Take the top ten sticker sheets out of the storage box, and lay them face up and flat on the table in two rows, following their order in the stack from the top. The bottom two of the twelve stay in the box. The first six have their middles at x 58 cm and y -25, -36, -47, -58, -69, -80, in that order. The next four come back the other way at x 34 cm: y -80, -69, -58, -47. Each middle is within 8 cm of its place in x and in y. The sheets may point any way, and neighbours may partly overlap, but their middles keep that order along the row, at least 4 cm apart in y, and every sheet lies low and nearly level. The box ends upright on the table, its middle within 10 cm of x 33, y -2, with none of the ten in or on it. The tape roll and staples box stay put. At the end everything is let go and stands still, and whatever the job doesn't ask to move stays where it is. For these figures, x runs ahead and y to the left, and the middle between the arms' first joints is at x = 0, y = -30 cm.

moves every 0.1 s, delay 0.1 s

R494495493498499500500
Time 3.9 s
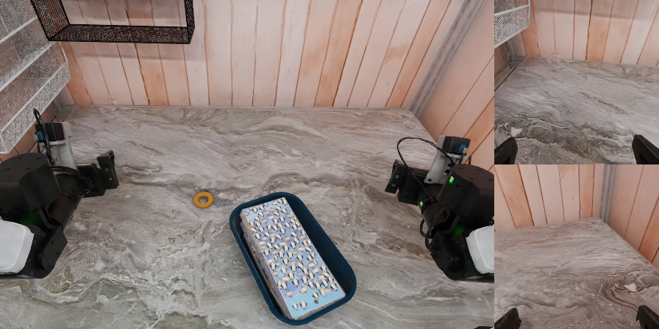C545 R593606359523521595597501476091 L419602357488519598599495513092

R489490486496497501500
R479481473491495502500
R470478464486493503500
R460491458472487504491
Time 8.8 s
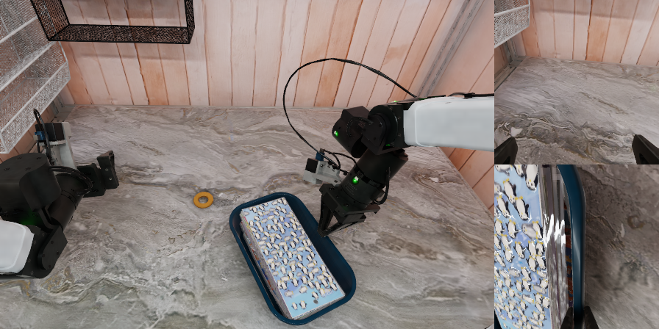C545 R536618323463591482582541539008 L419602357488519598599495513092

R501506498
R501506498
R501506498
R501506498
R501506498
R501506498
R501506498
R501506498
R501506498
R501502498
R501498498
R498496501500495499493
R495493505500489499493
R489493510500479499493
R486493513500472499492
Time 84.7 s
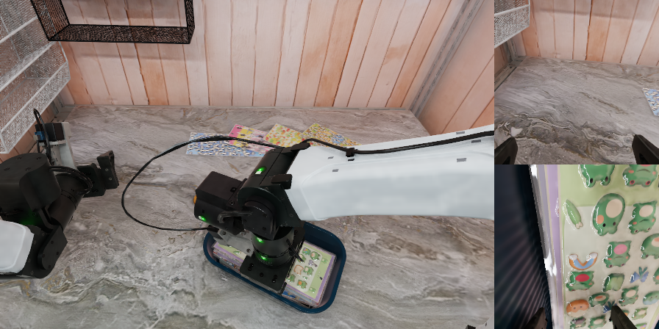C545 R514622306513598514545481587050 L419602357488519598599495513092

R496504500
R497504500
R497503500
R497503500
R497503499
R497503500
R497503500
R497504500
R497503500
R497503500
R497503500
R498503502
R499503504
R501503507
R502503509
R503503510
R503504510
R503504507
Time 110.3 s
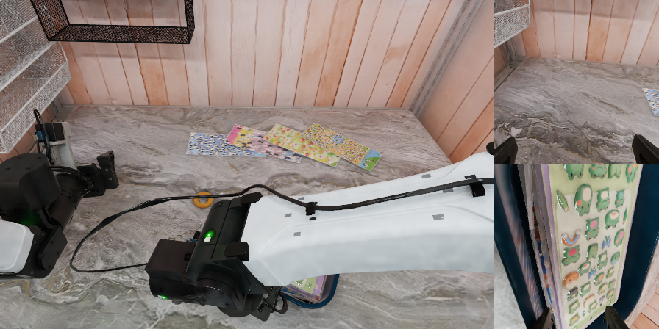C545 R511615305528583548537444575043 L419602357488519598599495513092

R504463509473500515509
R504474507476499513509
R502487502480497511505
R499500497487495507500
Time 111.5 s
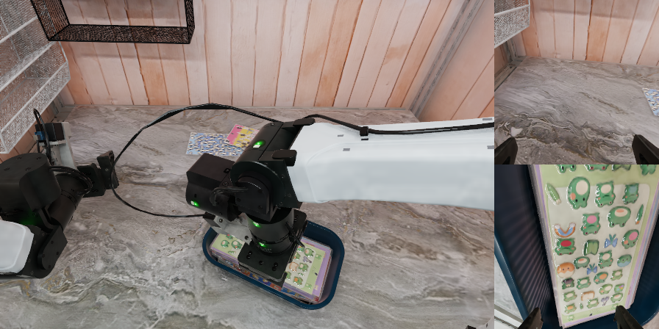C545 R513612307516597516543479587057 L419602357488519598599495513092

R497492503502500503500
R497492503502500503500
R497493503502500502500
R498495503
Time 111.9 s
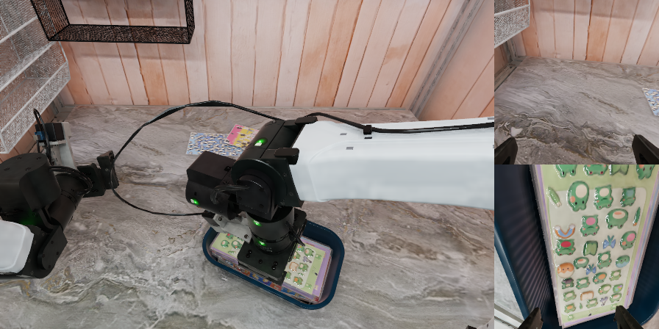C545 R513611307514598517543479588057 L419602357488519598599495513092

R500498502
hold
R502500500
R502501500
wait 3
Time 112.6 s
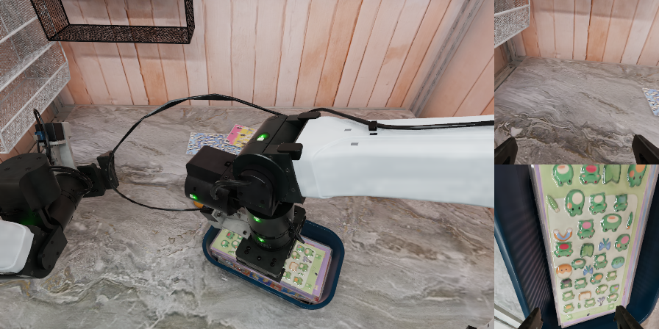C545 R512610308513598518544478587057 L419602357488519598599495513092

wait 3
R502509499
R503517498500498500500
R504527499
R502531500500497500500
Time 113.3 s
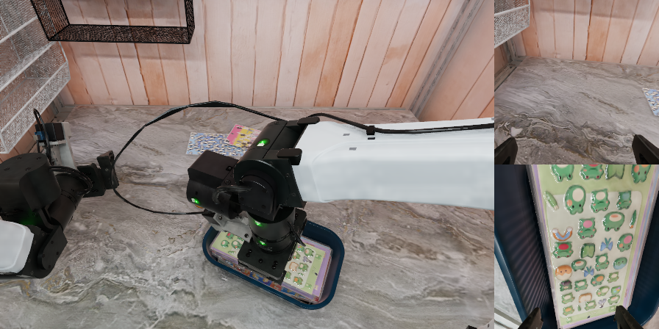C545 R513613308514597518543478588057 L419602357488519598599495513092

R497526502
R495522504501498502500
R495516504
R497513503
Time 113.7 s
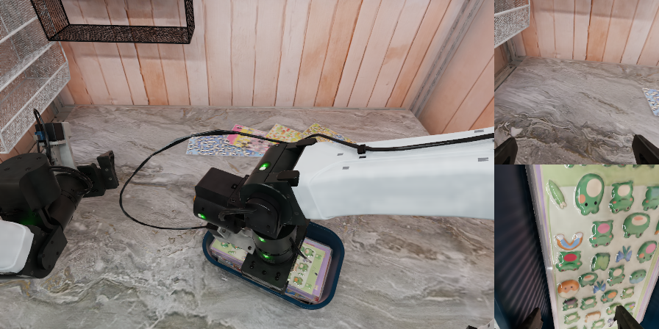C545 R514619307513597518541478588057 L419602357488519598599495513092

R499510502
R500510500
R502510500
R502510499
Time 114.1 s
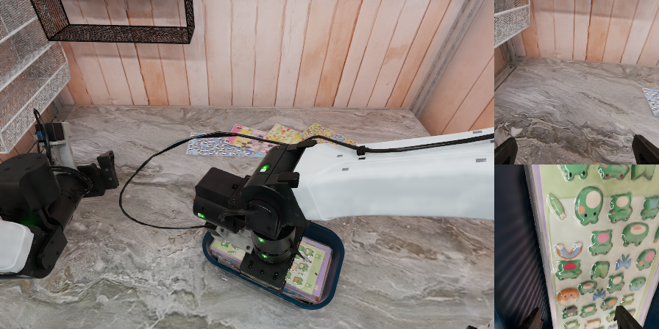C545 R513619308511597519541478588057 L419602357488519598599495513092

R502509499
R501507500
R501504500
hold
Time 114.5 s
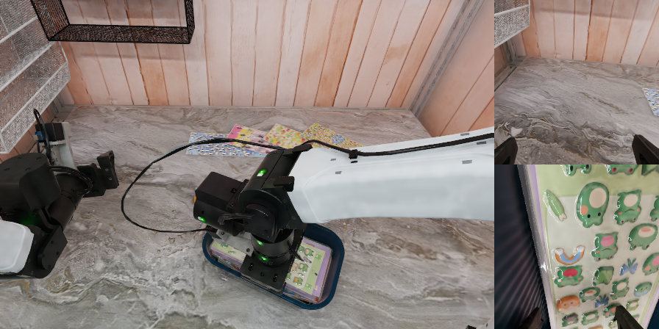C545 R513621308513597519541477588057 L419602357488519598599495513092

hold
R501500501
R502500504501500500500
R504500507502500499500
R505500509
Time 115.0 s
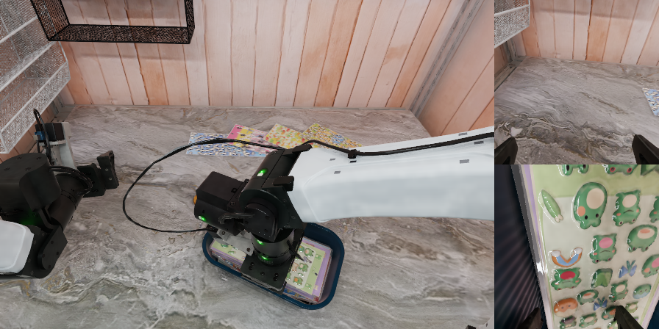C545 R514622309513597519541477588057 L419602357488519598599495513092

R503499507502500499493
R502499505502500499493
R501499502
R500499502
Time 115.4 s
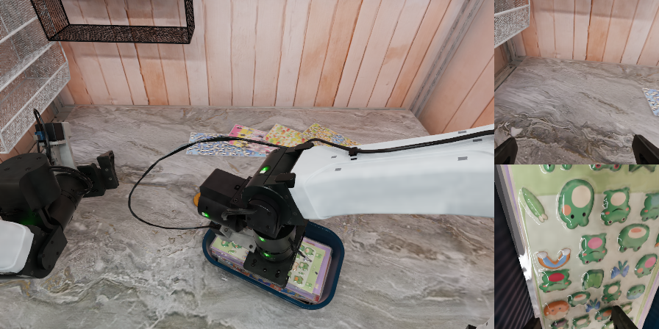C545 R515622310514597520541476588051 L419602357488519598599495513092

hold
hold
R498499499
R497499496
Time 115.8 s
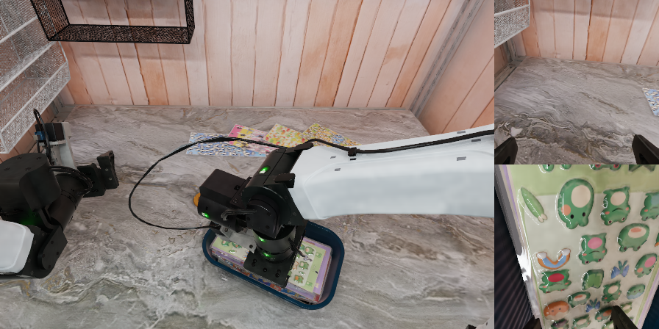C545 R515622311514597521541475588051 L419602357488519598599495513092

R495498492500500501481
R494497489500500501481
R494500489500501501483
R495503490499502501493
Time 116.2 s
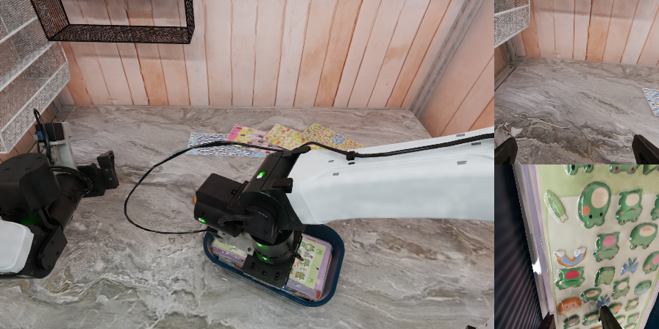C545 R514622310515596523539473588032 L419602357488519598599495513092

R496503491498502501500
R497503492498502502500
R497503492497502502500
R497504492497502502500
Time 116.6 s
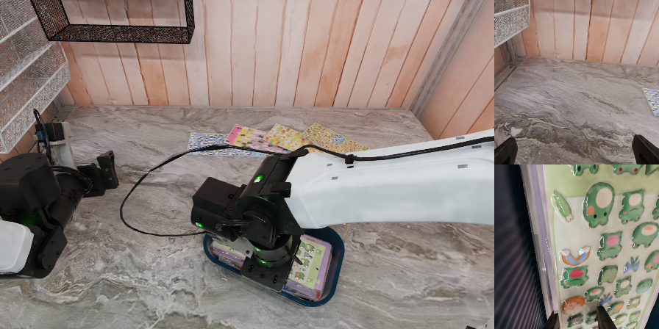C545 R514621309515596524539472588028 L419602357488519598599495513092

R497504492497502502500
R497504492497502502500
R498503493497501501500
R498503493497501501500
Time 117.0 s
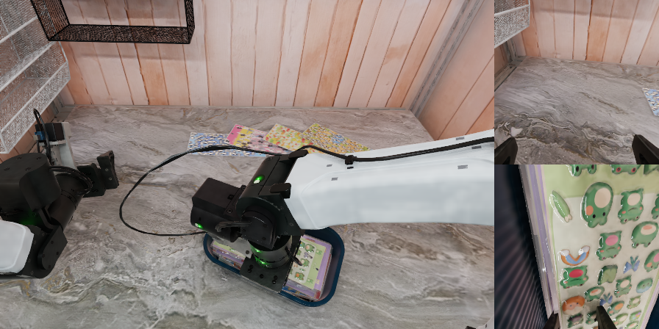C545 R514621309515596524540472587028 L419602357488519598599495513092

R499503494497500501500
R499503495497500501500
R499503495497500501500
R499503495497500500500
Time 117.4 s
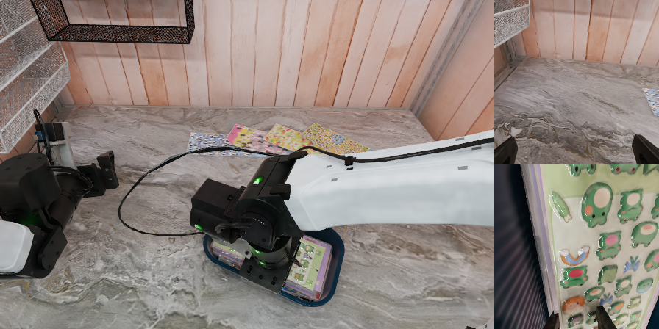C545 R514622309515596524541472587028 L419602357488519598599495513092

R499503495497500500500
R499503495497500500500
R499503495497499500500
R499503495497499500500
R499503495497499500500
R499503496497499500500
R500503496497499500500
R499503496497499500500
R499502494500499499492
R498502493504499497492
R498502492508499495489
R499503494510500494491
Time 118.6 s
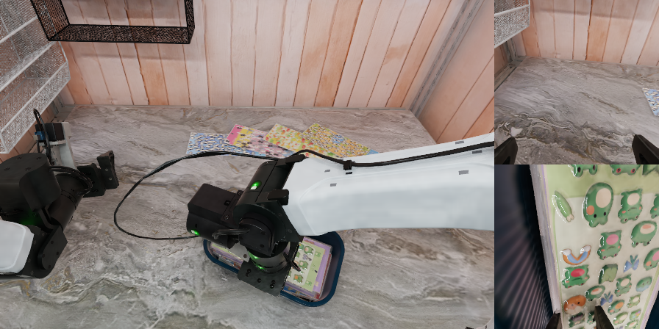C545 R513621307515595527540469586024 L419602357488519598599495513092

R502503498513501492490
R503503499515501491492
R504500501515501491494
R504497502514501491500
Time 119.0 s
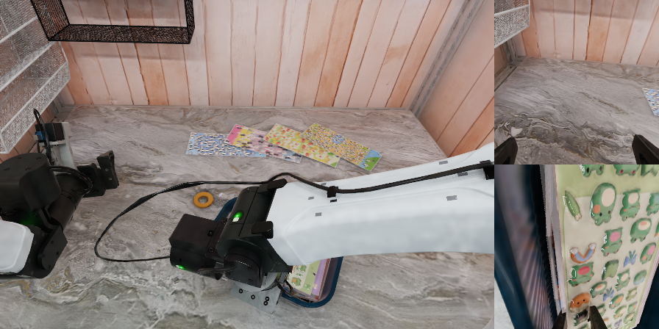C545 R512621306520590539537456582017 L419602357488519598599495513092

R504496502512501492484
R504496502512501491484
R504493502511501493488
R503490501509501493490
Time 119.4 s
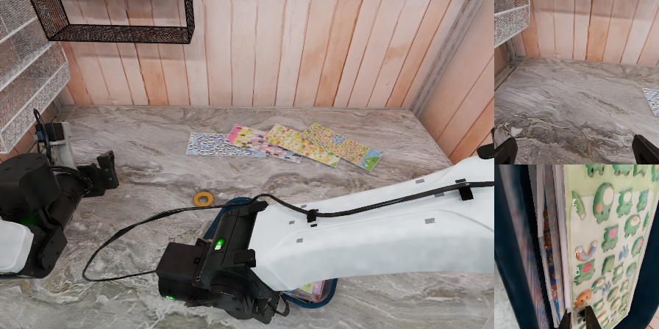C545 R512621305525583550534444575010 L419602357488519598599495513092

R503485502508501495490
R503480504508501496491
R503471507509500497492
R503463510511500498492
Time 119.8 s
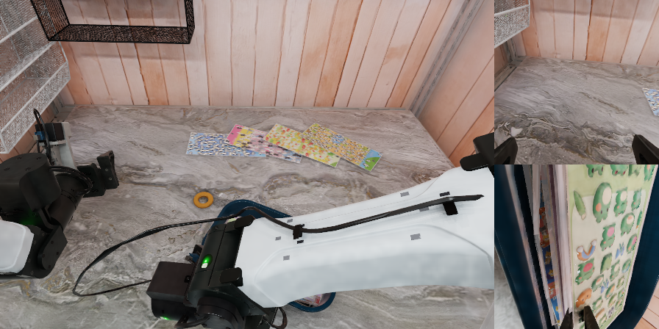C545 R512620303528580553533440573008 L419602357488519598599495513092

R505453517512500498492
R508445524514500497493
R509441528515499497493
R510438530516499498494
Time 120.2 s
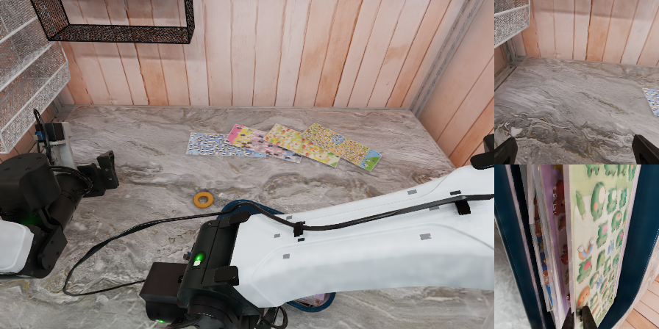C545 R512615303531579554531438572006 L419602357488519598599495513092

R509447528515498499495
R507455525514498499495
R505463522513497498495
R503466521513497499495
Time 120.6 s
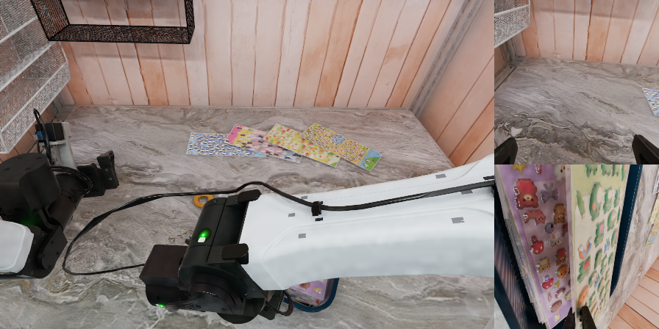C545 R514609305532577555531436570005 L419602357488519598599495513092

R502467521513498500495
R502468521513498500495
R502471519512498500495
R502477515510498500495
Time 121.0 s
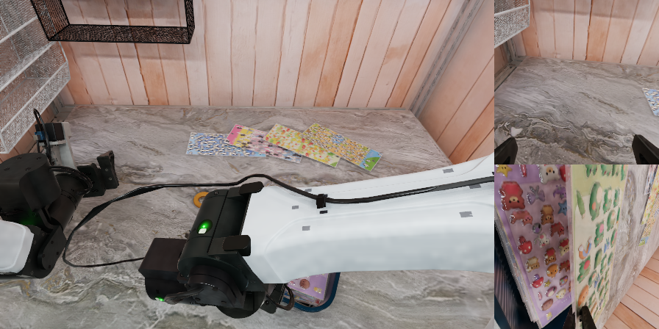C545 R514605307532575558531434568005 L419602357488519598599495513092

R502486511508498499495
R501493508506498498495
R499497505504499499495
R499499503
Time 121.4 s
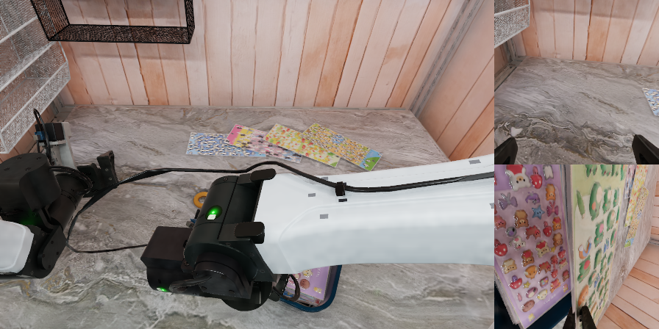C545 R514601310531571563530430564005 L419602357488519598599495513092

hold
hold
R499502499
R499502499
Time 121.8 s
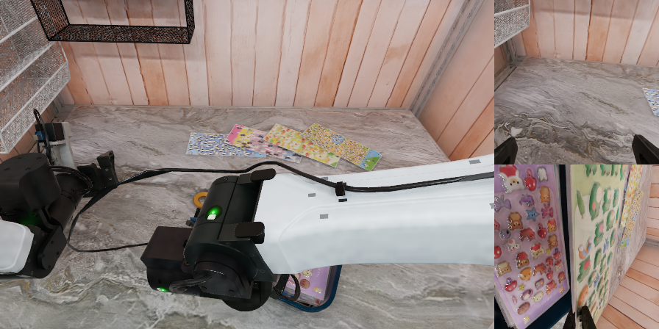C545 R514600310531570565529428563005 L419602357488519598599495513092

R499502499
R499502499
R499502499
R499502499
R499502499
R506503507
R512504514500502500496
R525506528500504499496
R534505538500505499496
R543505550501505500496
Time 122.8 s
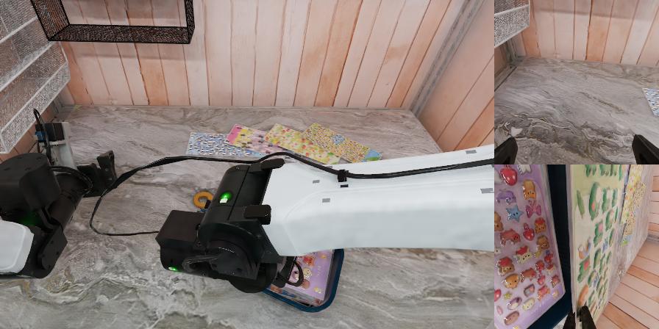C545 R519602316535570562532429563005 L419602357488519598599495513092

R547504559503504500496
R549506564503503500496
R547506568504503499496
R545507569504502499496
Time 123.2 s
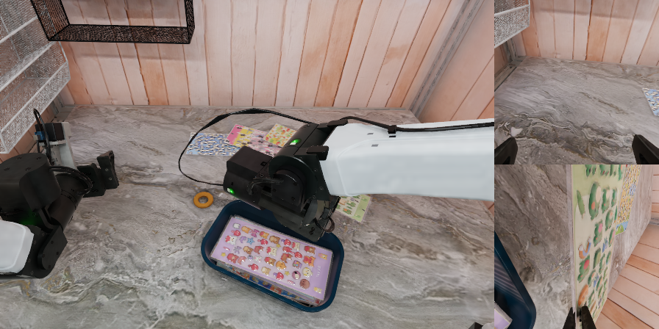C545 R538604334543570557539429559005 L419602357488519598599495513092

R544506570504501499496
R544507571504501499496
R544509572503501499496
R543514573502501499496
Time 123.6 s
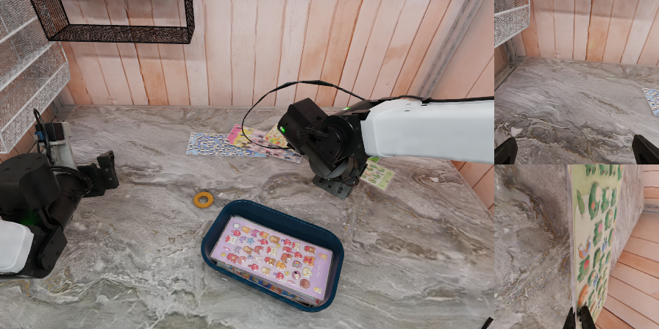C545 R556606355550568554544427552005 L419602357488519598599495513092

R540512576503501500496
R539508578504501501496
R540507578505502501496
R539515573504501501496
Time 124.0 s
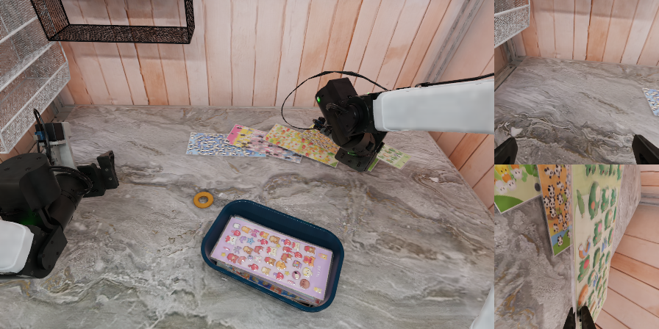C545 R574610377556567549546426549005 L419602357488519598599495513092

R538523567504501501496
R525536549502499501496
R513543535502497502496
R502539521502496502496
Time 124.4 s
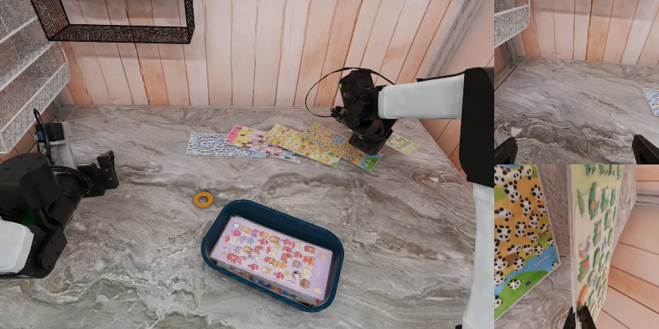C545 R588619394560566545548425545005 L419602357488519598599495513092

R496530518504495503496
R495517514505496503536
R493511509504497502536
R494510505502497502525
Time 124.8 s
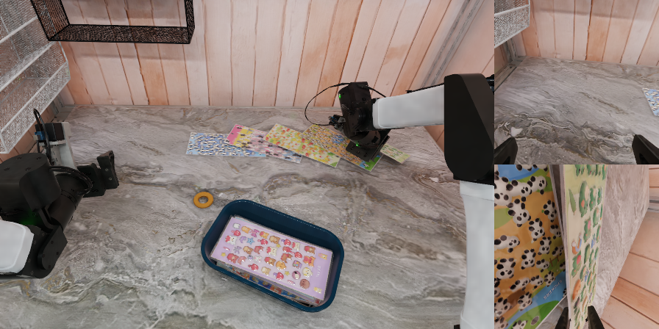C545 R589625398559566547548425545026 L419602357488519598599495513092

R495512503501497502500
R495512502500497502500
R495512502500497502500
R495512502
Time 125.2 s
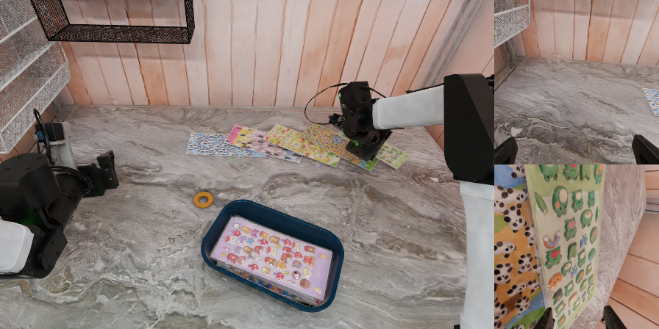C545 R589625399558565549548424544039 L419602357488519598599495513092

R495511502
R496509501
R498504501
hold
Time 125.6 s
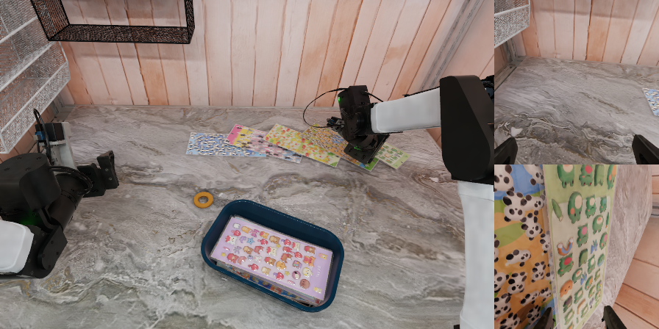C545 R588628399557566549548425545039 L419602357488519598599495513092

hold
hold
hold
R495491495
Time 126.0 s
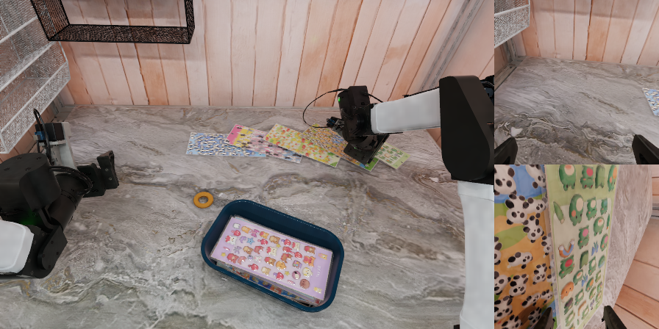C545 R588628399556566550548425545039 L419602357488519598599495513092

R489483490
R484465484
R478447479
R471433469500500501500
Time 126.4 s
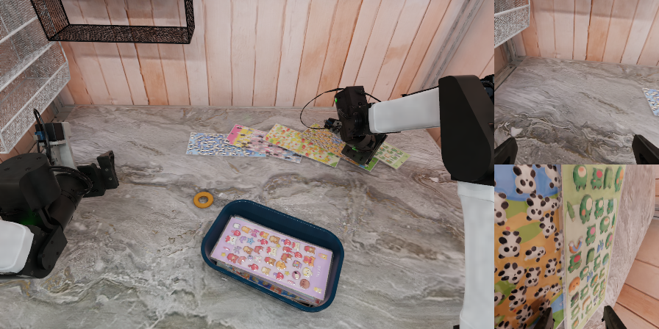C545 R585627397556567549548426548039 L419602357488519598599495513092

R469425461499500502500
R463441447496499504506
R458460435491497506506
R455480426488496507507
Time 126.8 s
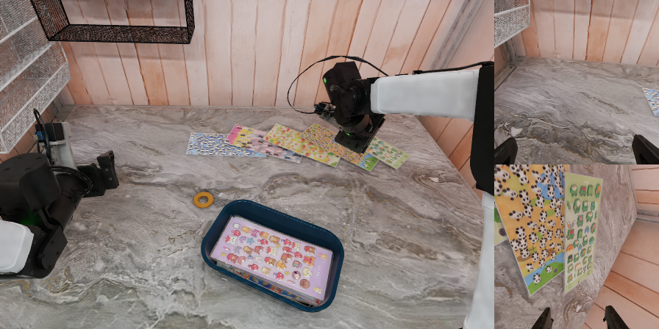C545 R572609387551570551547429551043 L419602357488519598599495513092

R454492421485495508500
R454495420484495509506
R454493422485496510500
R454491422486496511506
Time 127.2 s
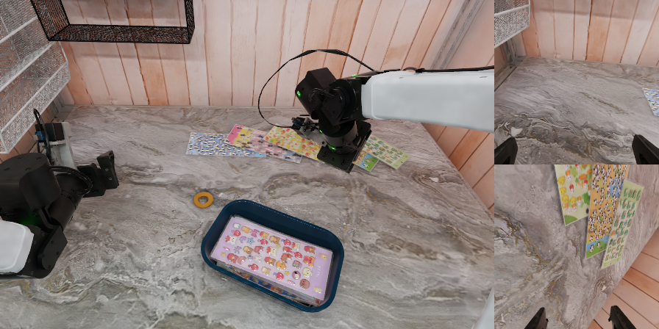C545 R555607365541580545546440565050 L419602357488519598599495513092

R455491421486496510500
R456492420485496510506
R457492421484497509500
R458493421484497509506
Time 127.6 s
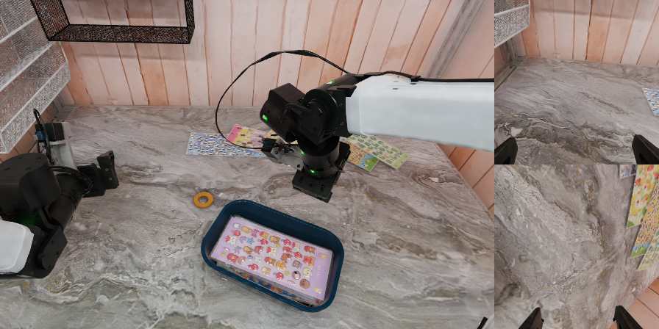C545 R536606343528588537543454577057 L419602357488519598599495513092

R459492421484498509500
R460489425485498509506
R461486429486498510500
R469490444489500509500
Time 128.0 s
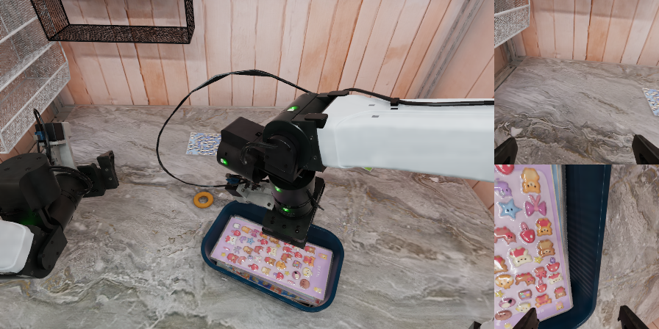C545 R521608320518595525538470587064 L419602357488519598599495513092

R477497456490501507500
R490504474493503504500
R499510488496504502500
R504508495498504501500
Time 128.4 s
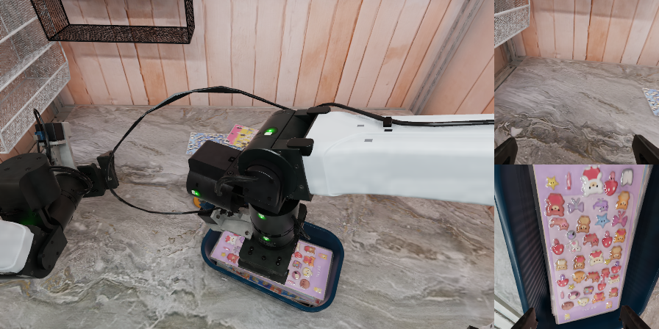C545 R512608307510598517537480591065 L419602357488519598599495513092

R505505496499503500500
R503499498
R503497498
R504497498
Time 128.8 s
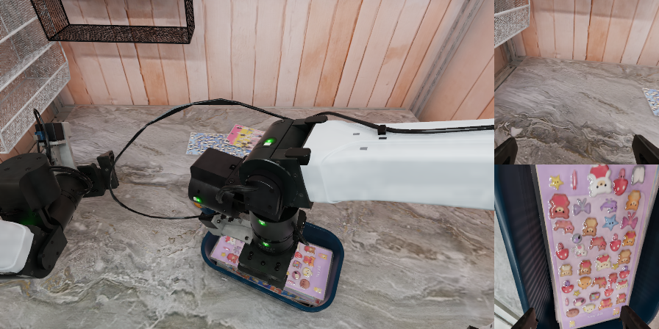C545 R512611306510598516538481591065 L419602357488519598599495513092

R505497498
R505497498
R505497498
R505497498
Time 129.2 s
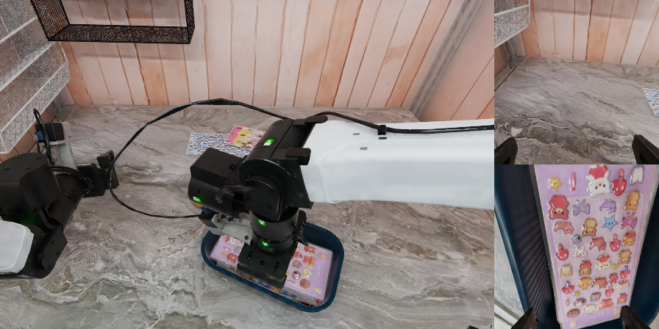C545 R512611306510598516539481590065 L419602357488519598599495513092

R504497498
R503497499
R501497500
R500498500
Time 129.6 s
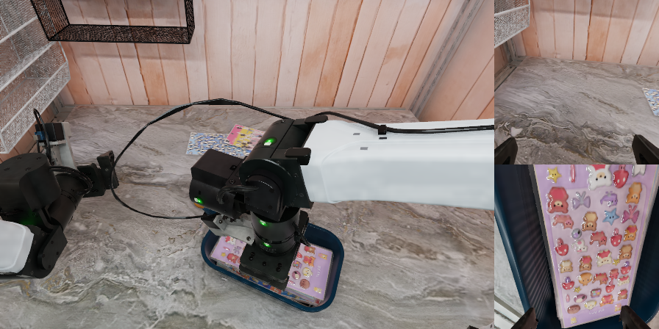C545 R513611306511598515539482590065 L419602357488519598599495513092

hold
hold
hold
hold
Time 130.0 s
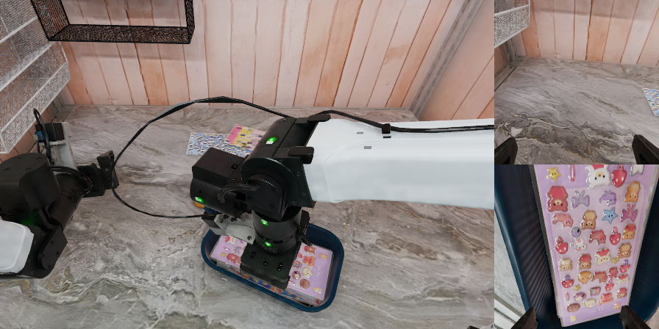C545 R513610306511598515539482590065 L419602357488519598599495513092

hold
R501506502499500500515
R503512504499500501515
R504520507498501502508
R503524509499500503500
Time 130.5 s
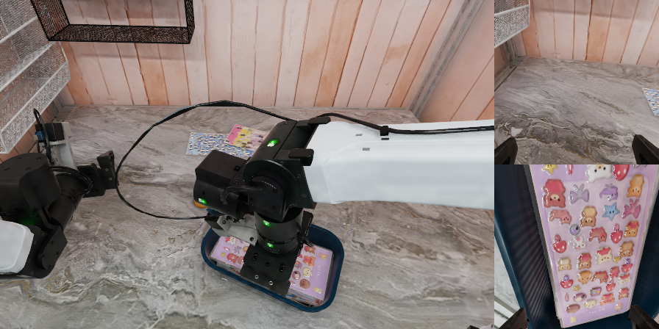C545 R515612306512598514541482590079 L419602357488519598599495513092

R498523509499499504500
R495522508500498504500
R492518507501497504500
R492516506501497503500
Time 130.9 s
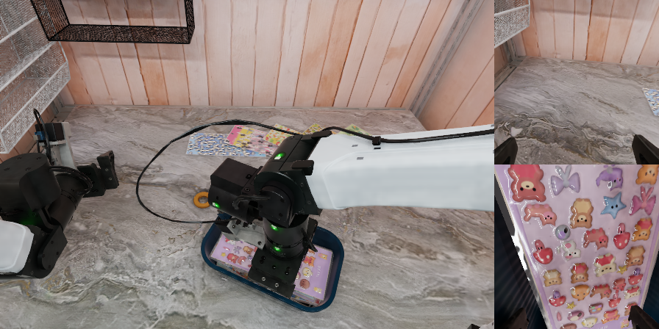C545 R517619307511599512543484589080 L419602357488519598599495513092

R492512505501497502500
R493509504
R495507503
R497507502
